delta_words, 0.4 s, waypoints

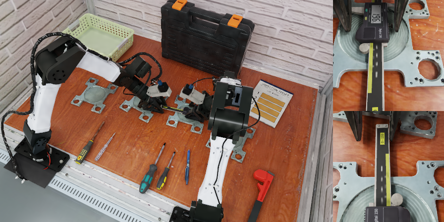R 91 862 646, -68 70 21, 30 0 95, 55. L -16 866 665, 73 62 -27, -32 -4 -95, 35. Camera 882, 0 80 60, 100 0 0

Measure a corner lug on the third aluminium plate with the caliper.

R left 1 away 2 ccw 1 open 1 L right 4 up 2 away 8 tipaway 2 ccw 1 open 1
